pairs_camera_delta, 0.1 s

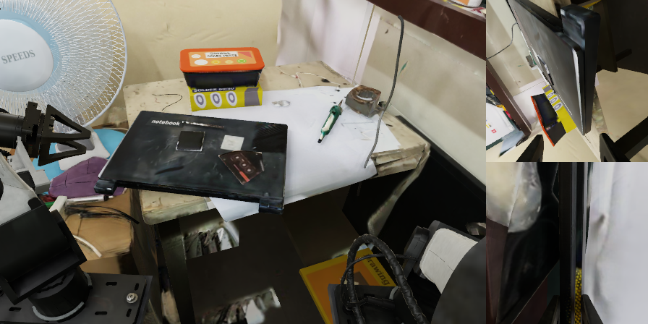R 430 -156 352, 77 -6 63, 34 -80 -49, 19. L -296 -37 600, 85 14 51, -50 51 70, 47. Camera 439, 3 -74 -67

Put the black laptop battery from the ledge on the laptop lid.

R: position x=+2 y=-13 z=-16 rotation rx=+3.5 ry=+2.0 rz=-0.4 grip=-13 | L: position x=+0 y=+0 z=+0 rotation rx=+0.0 ry=+0.0 rz=+0.1 grip=+1
